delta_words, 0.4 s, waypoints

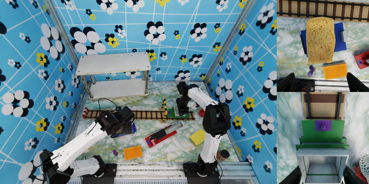R 302 814 490, 1 100 0, -2 0 -100, 75. L -113 700 298, -1 94 33, 100 0 5, 93. Camera 894, -1 77 64, 100 1 0

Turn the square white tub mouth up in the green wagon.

R right 1 down 14 tipright 1 close 11 L right 0 open 1
